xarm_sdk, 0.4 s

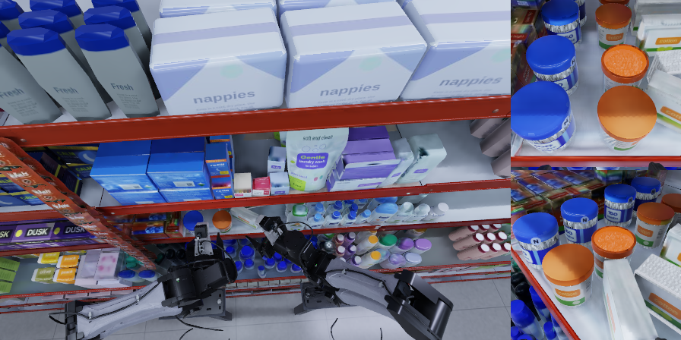R 198 9 126, 63 71 -32, 75 -66 1, 76. L 174 160 144, 88 -1 -48, -1 -100 0, 58. Camera -84 11 980, 51 -1 -86, -6 -100 -2
right.set_servo_cartesian([197.7, 8.8, 126.2, 178.4, -71.4, 50.3])
right.set_gripper_position(702)
left.set_servo_cartesian([174.1, 160.3, 143.6, 179.4, -61.1, 0.2])
left.set_gripper_position(535)

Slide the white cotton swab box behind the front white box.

right.set_servo_cartesian([216.3, 19.6, 115.0, 178.1, -70.4, 55.4])
right.set_gripper_position(661)
left.set_servo_cartesian([174.1, 160.2, 143.9, 179.4, -61.1, 0.1])
left.set_gripper_position(534)
